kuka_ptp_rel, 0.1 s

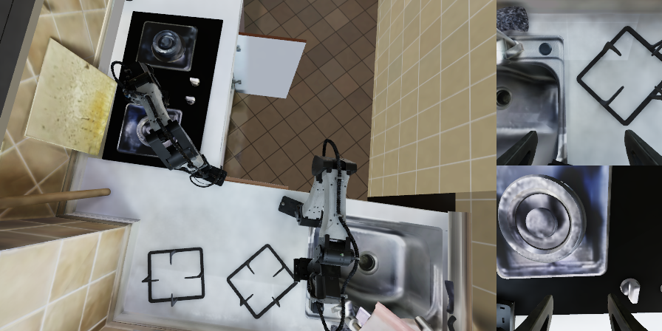R joints -128 86 67 -65 -7 -51, -154 -463 134, 3 -16 -99, -97 -23 1, 53. L joints 15 51 58 -67 0 0, 201 285 214, 47 14 -87, 27 -96 0, 83. Camera 53 3 1070, -14 -6 -99, -38 92 0

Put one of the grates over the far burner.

R: PTP_REL {A1 2.19, A2 -1.92, A3 -1.21, A4 -1.52, A5 0.41, A6 -0.27}
R: GRIP(51.9)
L: GRIP(83.9)
